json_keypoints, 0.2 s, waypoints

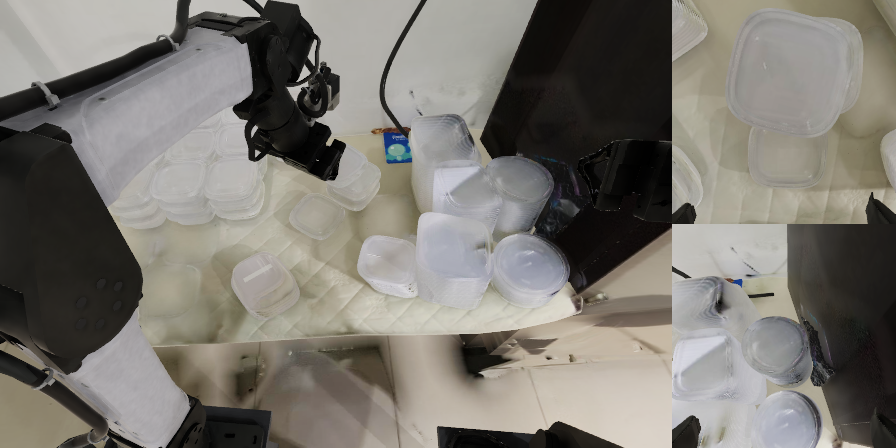R 278 -271 297, 82 2 -58, 2 -100 -2, 92. L 398 100 163, 31 -19 -93, -47 -88 3, 91. Camera 1 14 568, 57 6 -82, 8 -100 -2
{"right": {"points": [180.2, -274.0, 366.7, 277.2, -215.2, 298.3, 279.0, -327.0, 296.3]}, "left": {"points": [360.9, 123.1, 275.1, 371.3, 51.4, 164.5, 423.8, 149.1, 161.7]}}

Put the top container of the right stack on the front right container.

{"right": {"points": [180.2, -274.0, 366.8, 277.2, -215.2, 298.5, 279.0, -327.0, 296.5]}, "left": {"points": [373.5, 108.8, 268.1, 387.0, 40.6, 155.5, 434.6, 141.8, 155.4]}}
